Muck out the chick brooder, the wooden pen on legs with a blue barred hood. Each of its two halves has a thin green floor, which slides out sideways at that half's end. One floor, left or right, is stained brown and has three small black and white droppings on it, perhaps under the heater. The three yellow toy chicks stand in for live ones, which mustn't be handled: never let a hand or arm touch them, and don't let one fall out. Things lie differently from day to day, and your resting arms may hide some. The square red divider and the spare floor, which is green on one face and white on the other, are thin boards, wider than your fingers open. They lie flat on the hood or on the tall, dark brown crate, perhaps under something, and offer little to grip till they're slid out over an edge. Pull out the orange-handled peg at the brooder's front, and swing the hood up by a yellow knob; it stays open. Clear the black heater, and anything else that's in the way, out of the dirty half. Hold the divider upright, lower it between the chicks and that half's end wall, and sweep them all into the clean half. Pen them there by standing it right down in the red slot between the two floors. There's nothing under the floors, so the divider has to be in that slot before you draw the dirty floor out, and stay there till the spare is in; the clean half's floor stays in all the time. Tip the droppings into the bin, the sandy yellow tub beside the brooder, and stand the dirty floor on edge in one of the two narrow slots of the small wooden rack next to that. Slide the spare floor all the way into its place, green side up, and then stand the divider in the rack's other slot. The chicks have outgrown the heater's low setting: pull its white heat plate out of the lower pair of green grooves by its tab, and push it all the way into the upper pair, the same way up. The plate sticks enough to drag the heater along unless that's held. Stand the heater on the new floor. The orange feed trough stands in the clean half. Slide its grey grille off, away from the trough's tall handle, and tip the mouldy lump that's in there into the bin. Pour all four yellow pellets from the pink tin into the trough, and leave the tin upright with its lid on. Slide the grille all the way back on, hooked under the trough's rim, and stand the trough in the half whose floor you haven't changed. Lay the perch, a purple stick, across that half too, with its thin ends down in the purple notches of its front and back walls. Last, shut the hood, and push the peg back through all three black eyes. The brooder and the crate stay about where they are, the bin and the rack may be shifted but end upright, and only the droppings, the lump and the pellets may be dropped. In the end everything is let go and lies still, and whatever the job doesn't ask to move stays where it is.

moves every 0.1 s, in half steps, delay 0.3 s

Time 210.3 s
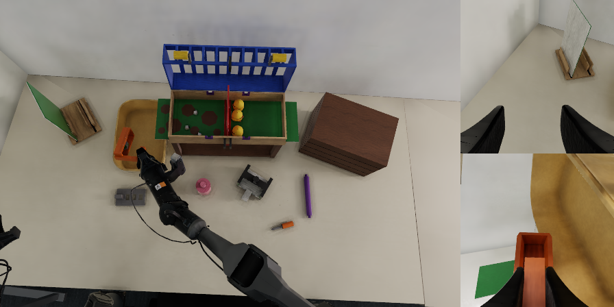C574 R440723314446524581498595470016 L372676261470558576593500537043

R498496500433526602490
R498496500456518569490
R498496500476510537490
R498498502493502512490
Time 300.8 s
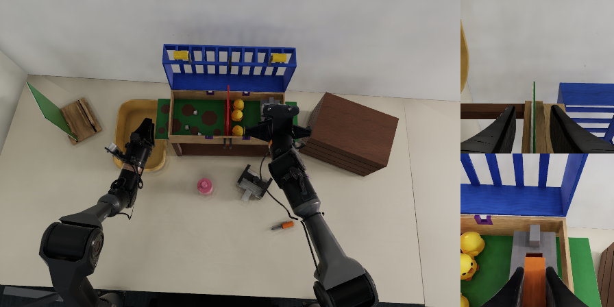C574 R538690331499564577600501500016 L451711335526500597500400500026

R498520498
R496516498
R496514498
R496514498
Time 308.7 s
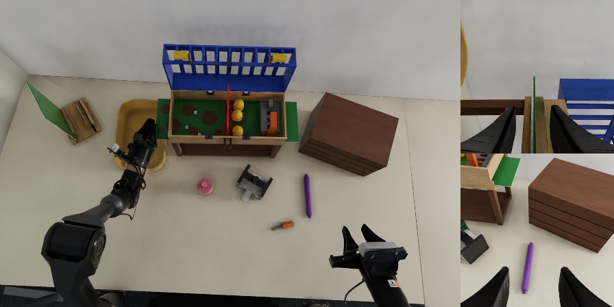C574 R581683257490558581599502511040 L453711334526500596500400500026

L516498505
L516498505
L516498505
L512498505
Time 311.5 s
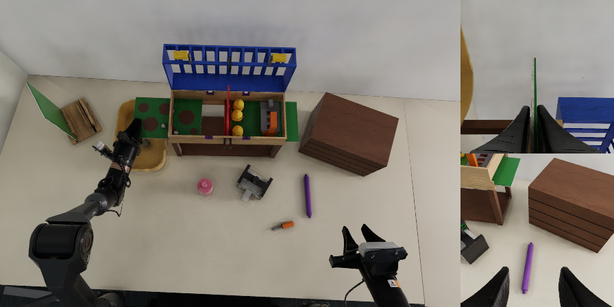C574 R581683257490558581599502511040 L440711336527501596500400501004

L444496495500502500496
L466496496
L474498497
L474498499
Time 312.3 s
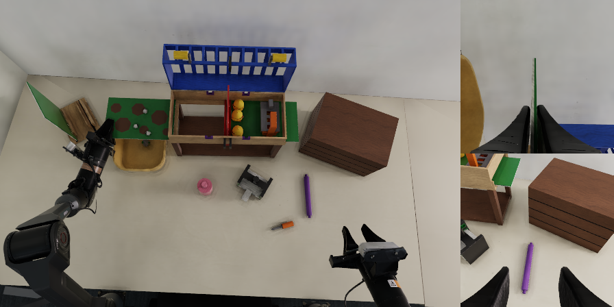C574 R581683257490558581599502511040 L421710335526501597500400501004

L482496499
L482494499
L486494499
L492496498
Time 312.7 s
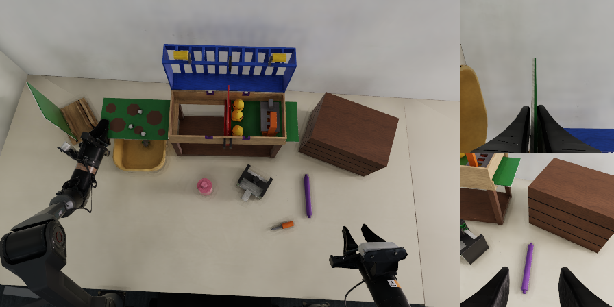C574 R581683257490558581599502511040 L418711335526501597501400501004

L496496498
L498496498
L498494498
L498494498
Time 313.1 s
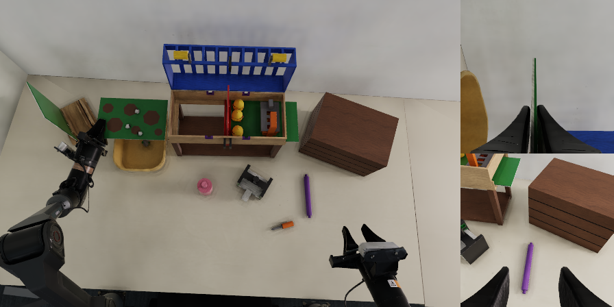C574 R581683257490558581599502511040 L416711335526501597501400501004

L498494500
L500494500
L500494500
L500496500
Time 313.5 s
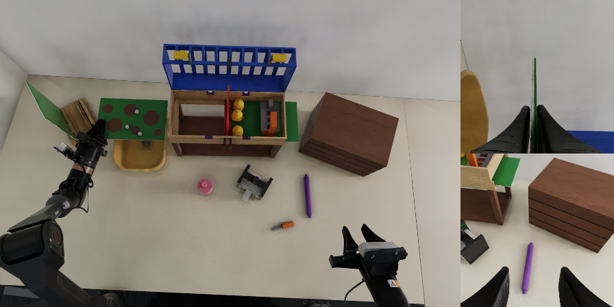C574 R581683257490558581599502511040 L416711335526502597500400502004

L500496500
L500496500
L502496500
L472492494503500512496
L443488487503500524496
L437488485503498526496
L435484486502498534496
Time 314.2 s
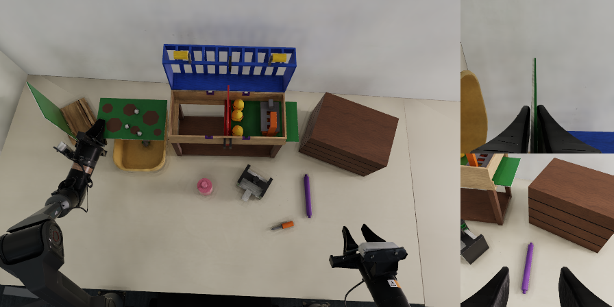C574 R581683257490558581599502511040 L416711335526502596500400502004

L437484487500498540496
L453486491499498548496
L468490494499498550496
L484492497497496552496
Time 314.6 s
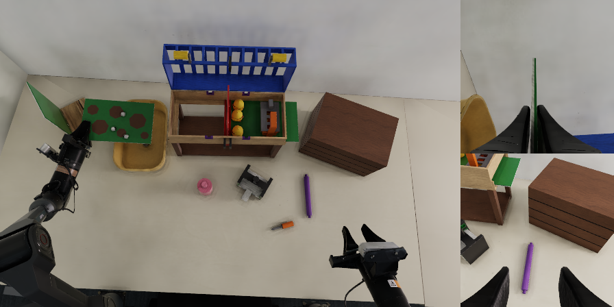C574 R581683257490558581599502511040 L405709333526502597513401499004

L496492498497496552496
L502490500497496552496
L508488502499496552496
L520486501497498550496
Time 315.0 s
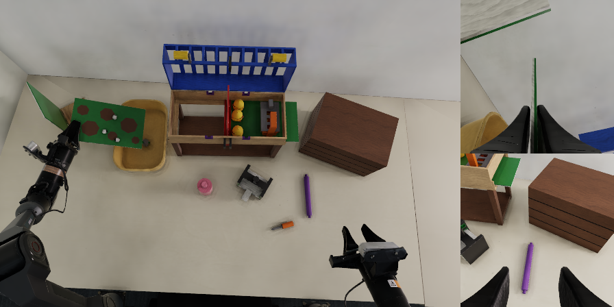C574 R581683257490558581599502511040 L400706332524508597537407499004

L528482498497498550496
L532478496497496548496
L532478496497494548496
L532480496497494548496
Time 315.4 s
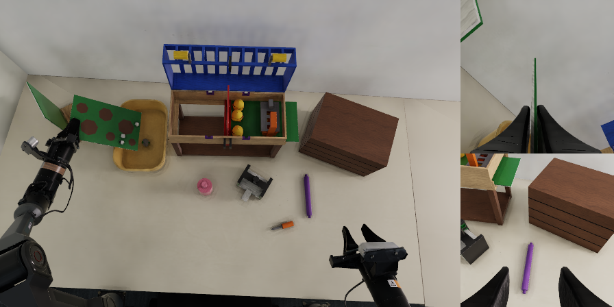C574 R581683257490558581599502511040 L401703332521514597562421497004

L532480496495494548496
L520490495494494532496
L508502496495494516496
L500510496494494506496
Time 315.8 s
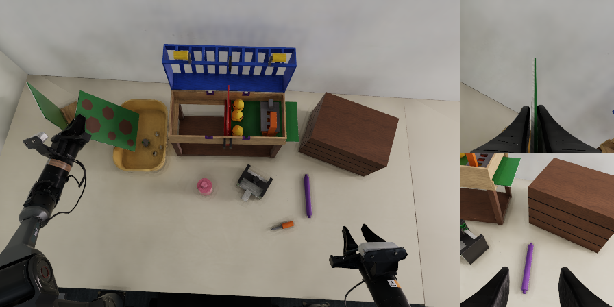C574 R581683257490558581599502511040 L407697332517518597581441497004

L498512494494496502496
L498512494494496502496
L500510496
L500508496
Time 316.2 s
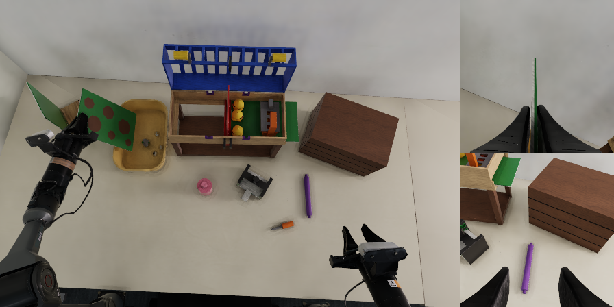C574 R581683257490558581599502511040 L409695332514520597586450497004

L500504498
hold
hold
hold
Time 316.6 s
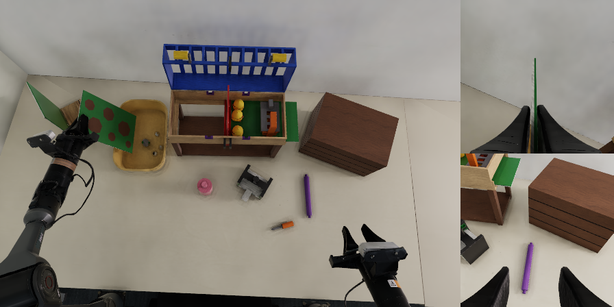C574 R581683257490558581599502511040 L408697332513522597587450500004

hold
L502466500
L502430498
L500438500
L502458502
L485464523512494507496
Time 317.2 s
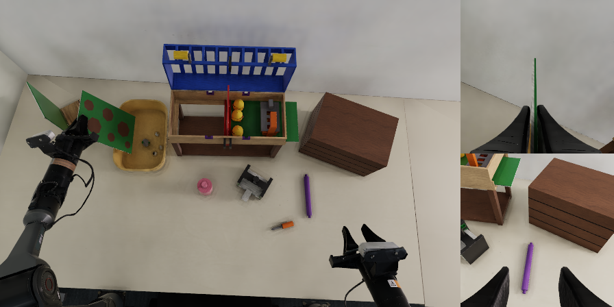C574 R581683257490558581599502511040 L408694331512523597587451501004

L468452542523484517496
L453438555529474524496
L443440557527468527496
L437450554521464527496
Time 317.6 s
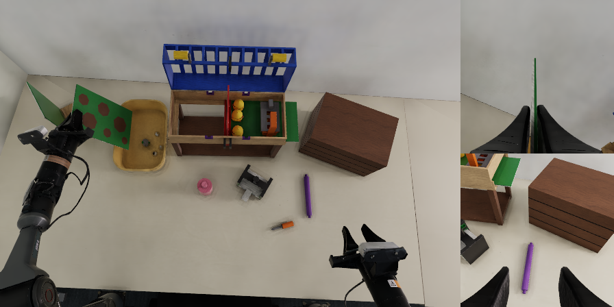C574 R581683257490558581599502511040 L408687332510520598588452500004

L434460548516460527496
L434474542509458526496
L436486538503456526496
L442504533493456522496
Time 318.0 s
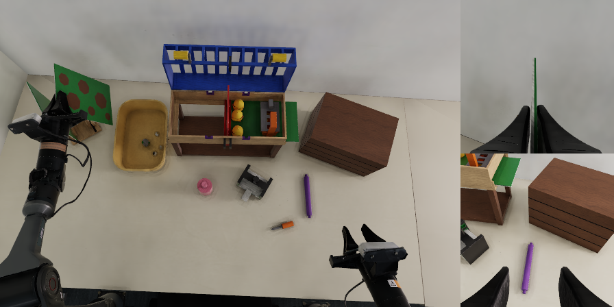C574 R581683257490558581599502511040 L399678341492506600593465510004

L446518531485456521496
L459536528475462517496
L471544524471468514496
L483540519474478509496
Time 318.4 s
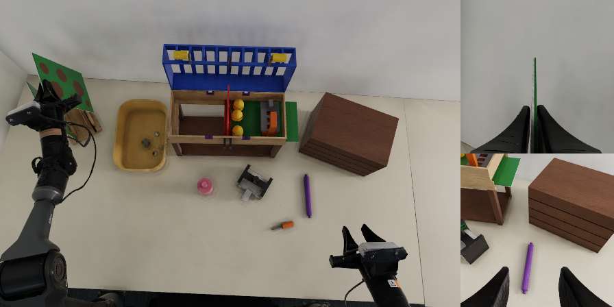C574 R581683257490558581599502511040 L390677347468503595592478531004

L493534514478486505496
L499528512482492503496
L503524512486496501496
L505520512488498503496
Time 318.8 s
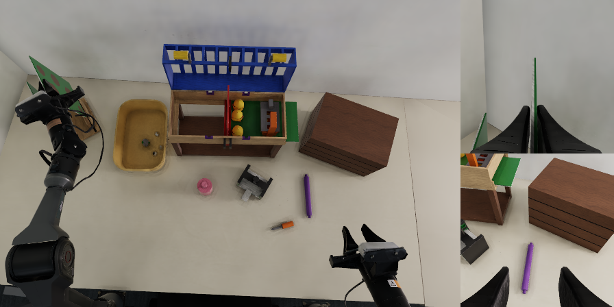C574 R581683257490558581599502511040 L385683350453513587587491549004

L507518512490498503496
L507516512490498503496
L507516512490500501496
L503514512490498501496
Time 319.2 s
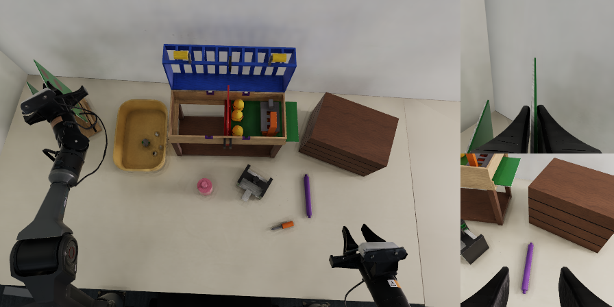C574 R581683257490558581599502511040 L386687350450520584585495552004

L503510510494500502496
L502504508
L502500508
L500500508
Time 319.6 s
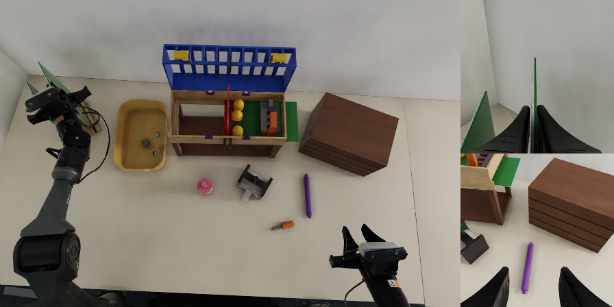C574 R581683257490558581599502511040 L386690351448525582584498554004

L500498508
L500498508
L500498506
L500496504
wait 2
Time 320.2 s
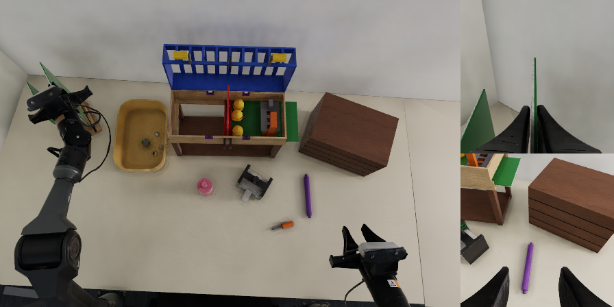C574 R581683257490558581599502511040 L387691352448525582584499554004

hold
hold
hold
L500506502
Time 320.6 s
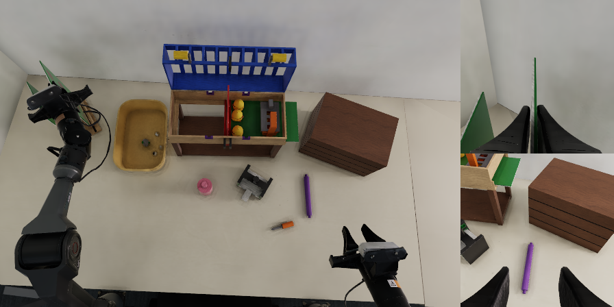C574 R581683257490558581599502511040 L387690352449525582585500553004

L500510502
L500510502
L500504500
L500512500
L500522500
L498532500
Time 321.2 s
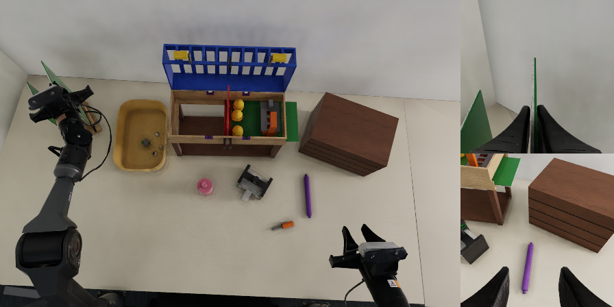C574 R581683257490558581599502511040 L387692353449525582585500553004

L498538496
L496530494
L496526494
L496530494
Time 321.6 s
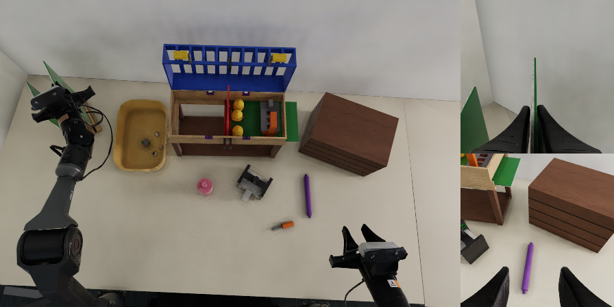C574 R581683257490558581599502511040 L387695353450525583586499552004

L496536494
L496542494496496498496
L498548494494496498496
L498552494492498498496
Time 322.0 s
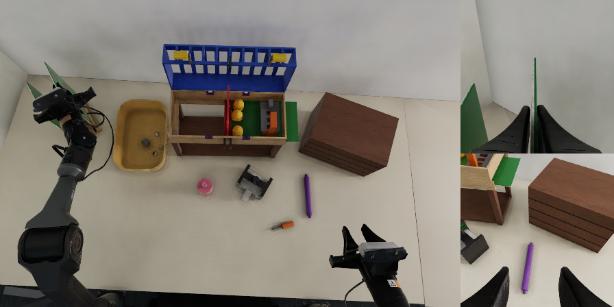C574 R581683257490558581599502511040 L387695353450522583585498552004

L498556494492498498496
L498556492492498496496
L498556492490498497496
L498556492490498497496
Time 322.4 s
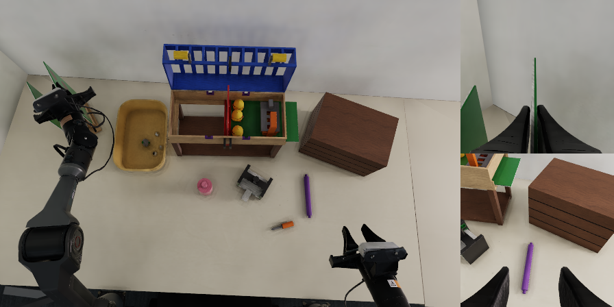C574 R581683257490558581599502511040 L387694354449521583585498552004

L498556492490498497496
L498556492490498497496
L498556492488498497496
L500552494488498497496
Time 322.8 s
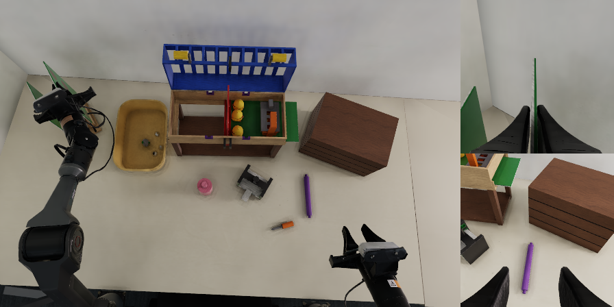C574 R581683257490558581599502511040 L387694354449520584585498552004

L502550496488500497496
L502548496488500497496
L502548496488500497496
L502548496488500497496
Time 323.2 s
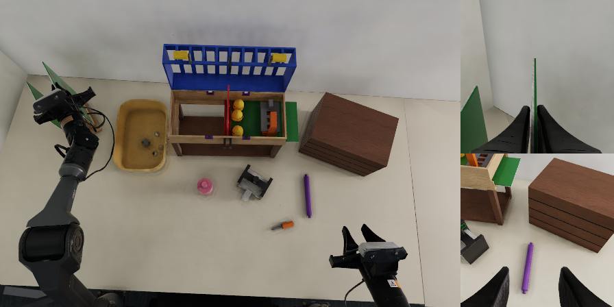C574 R581683257490558581599502511040 L387694353448519583585497553004

L502546496488502499496
L504546498488502499496
L504546498488502499496
L504546496488502499496
L504546496488502499496
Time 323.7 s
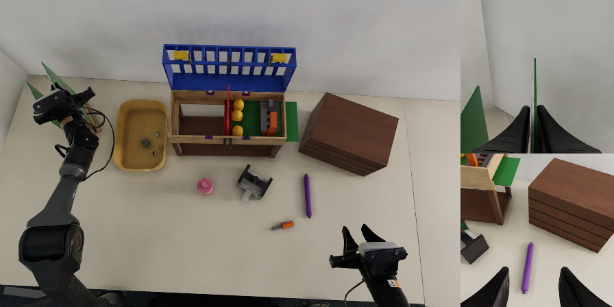C574 R581683257490558581599502511040 L386694353448519583584497554004

L504546498488502499496
L502546496488502499496
L502546496488502499496
L504546498488502499496
L500500500500500500496
hold
L500506500
L500506500
L500506500
L500506500
L500506500
L500506500
L500506500
L500494498496500498496
L502484496492500498496
L504476496488502499496
L506464496488504501496
L504452498
L498432500510500501496
L494420502516498503496
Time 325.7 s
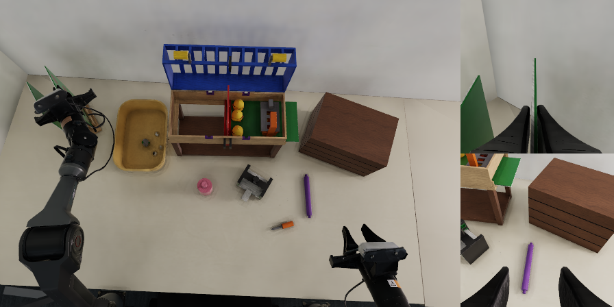C574 R581683257490558581599502511040 L387699352448527581584501554004

L496420502516498503496
L496420502516498503496
L496420502516498503496
L496430500514500503496
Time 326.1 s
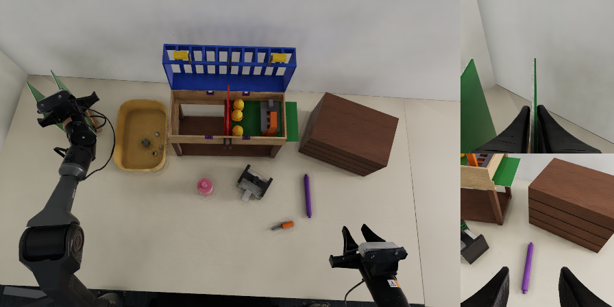C574 R581683257490558581599502511040 L388701352450532580585502553004

L496450498510500503496
L498476498
L498494500
hold
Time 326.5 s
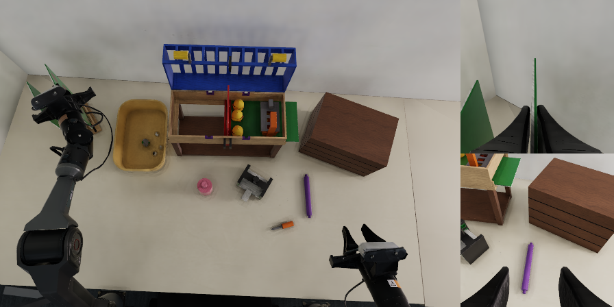C574 R581683257490558581599502511040 L387693352449528582585500553004

hold
hold
hold
hold
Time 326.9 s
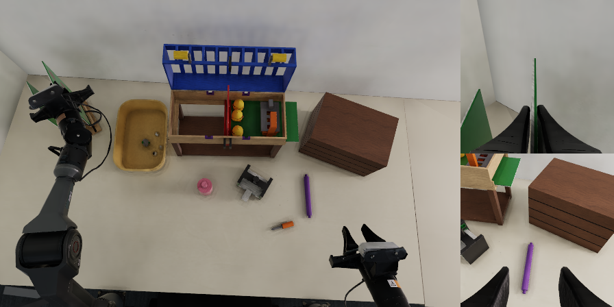C574 R581683257490558581599502511040 L387691352449526582585500553004

L498506500500498500496
L498508498
L496508498
L496508500
L498510500
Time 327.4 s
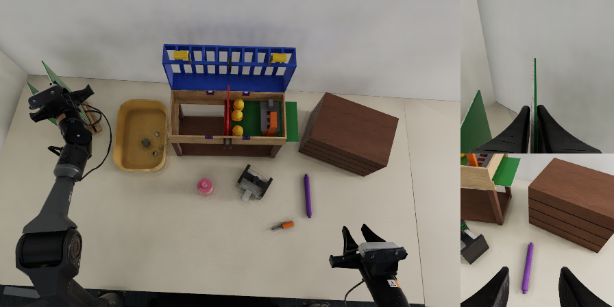C574 R581683257490558581599502511040 L387691353449526582585500553004

L500510500
L500522500
L500530500
L498536500
L498540498
